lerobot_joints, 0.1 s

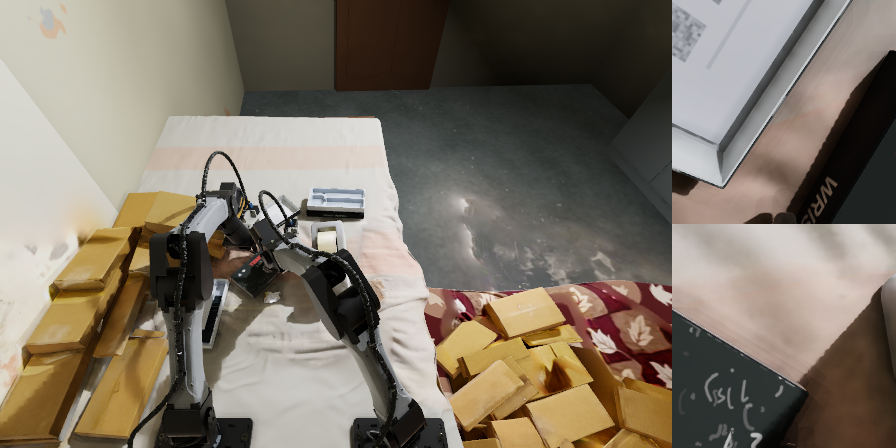R joints 38 131 96 -34 24 39, 445 50 15, 51 -11 -85, -11 -99 6, 0. L joints 1 136 112 -62 15 11, 475 174 20, 7 -26 -96, -19 -95 24, 0. Camera -94 -64 849, 63 -1 -78, 0 -100 1
{"right_j1.pos": 38.0, "right_j2.pos": 131.0, "right_j3.pos": 96.5, "right_j4.pos": -34.3, "right_j5.pos": 23.8, "right_j6.pos": 38.8, "right_grip.pos": 0, "left_j1.pos": 0.9, "left_j2.pos": 135.8, "left_j3.pos": 112.0, "left_j4.pos": -62.1, "left_j5.pos": 15.0, "left_j6.pos": 10.6, "left_grip.pos": 0}

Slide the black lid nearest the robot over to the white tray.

{"right_j1.pos": 37.6, "right_j2.pos": 130.8, "right_j3.pos": 94.7, "right_j4.pos": -29.9, "right_j5.pos": 21.3, "right_j6.pos": 37.1, "right_grip.pos": 0, "left_j1.pos": 1.2, "left_j2.pos": 133.6, "left_j3.pos": 108.3, "left_j4.pos": -59.7, "left_j5.pos": 13.1, "left_j6.pos": 13.6, "left_grip.pos": 0}
